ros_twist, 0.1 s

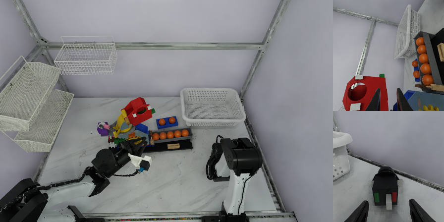R 339 -434 48, 54 -82 -19, -84 -55 0, 58. L 288 40 213, 69 -72 -2, -17 -14 -98, 22. Camera -120 -41 891, 65 -2 -76, -2 -100 1

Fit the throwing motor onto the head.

right_twist: {linear: {x: 0.019, y: -0.029, z: -0.006}, angular: {x: 0.00, y: 0.00, z: 0.00}}
right_gripper: {position: 0.059}
left_twist: {linear: {x: 0.000, y: 0.000, z: 0.000}, angular: {x: 0.00, y: 0.00, z: 0.00}}
left_gripper: {position: 0.021}
